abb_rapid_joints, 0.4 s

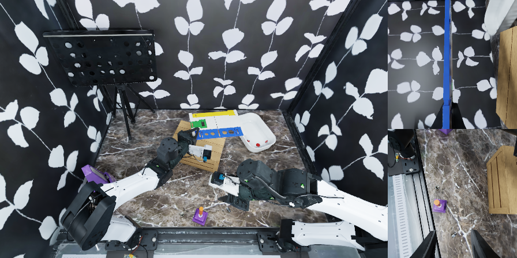R joints 68 62 70 -58 0 -10, 105 -37 256, 22 60 -77, 97 -24 8, 45. L joints -37 78 41 37 -2 91, 360 50 267, 83 -56 -3, -2 3 -100, 4. Camera -120 63 871, 63 0 -78, 1 -100 1
T_ROB_R: MoveAbsJ [68.0,61.6,70.1,-58.0,-0.1,-9.6], vmax, fine, tool0;
T_ROB_R: g_MoveTo 45.3;
T_ROB_L: MoveAbsJ [-36.9,78.4,40.8,36.5,-2.3,91.3], vmax, fine, tool0;
T_ROB_L: g_MoveTo 3.9;

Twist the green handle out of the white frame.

T_ROB_R: MoveAbsJ [43.0,56.6,81.7,-68.3,-16.6,-39.0], vmax, fine, tool0;
T_ROB_R: g_MoveTo 45.6;
T_ROB_L: g_MoveTo 0.0;
